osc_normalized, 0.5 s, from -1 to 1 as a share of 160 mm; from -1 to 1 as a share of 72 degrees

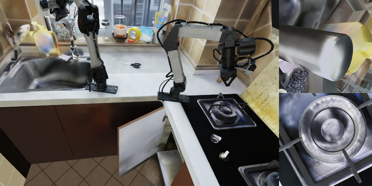R -53 -463 210, -8 -36 -93, -98 21 1, 49. L 216 562 344, 3 64 -77, 44 68 58, 51. Camera -760 -41 663, 76 3 -65, 11 -99 8

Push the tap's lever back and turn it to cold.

[-0.397, -0.067, 0.010, 0.014, -0.005, -0.183, -0.06, -0.073, -0.096, 0.078, 0.027, -0.135, -0.107, -0.01]
